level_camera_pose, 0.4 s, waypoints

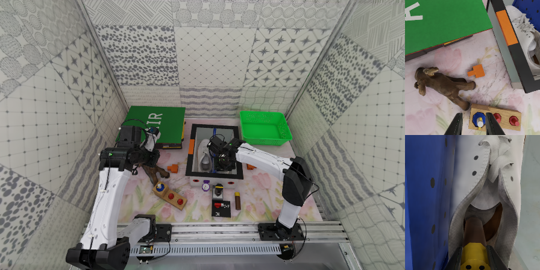R 117 772 409, -3 98 20, 100 2 3, 26. L -193 606 378, 20 82 54, 94 0 -35, 26. Camera 886, 2 77 63, 100 -2 0
R529693352497598520600502503026 L452651345520582554594500465026

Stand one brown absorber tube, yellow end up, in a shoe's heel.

R529693352497598520600502503041
